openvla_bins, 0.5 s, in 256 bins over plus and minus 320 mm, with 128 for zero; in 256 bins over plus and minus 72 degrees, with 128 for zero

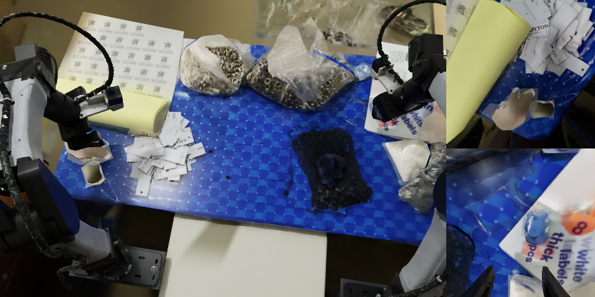R 408 -94 918, -4 21 98, 92 -37 12, 52. L -294 -49 832, 24 25 94, 37 87 -33, 85. Camera 900, -1 -36 -93

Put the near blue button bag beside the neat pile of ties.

132 121 140 130 128 130 142 128 128 128 128 128 128 233
